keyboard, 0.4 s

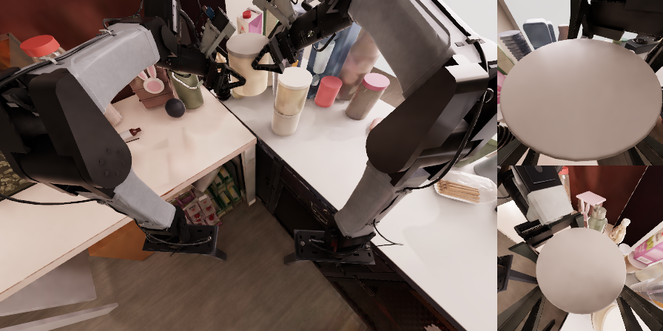R 28 233 465, -78 54 30, 34 -3 94, 91. L -42 276 465, 85 43 30, 33 0 -94, 92. Camera 563, -2 86 52, 100 3 0

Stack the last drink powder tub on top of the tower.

R> d84 w30 k1 e8 x10 L> d89 r11 w27 k1 e9 x11
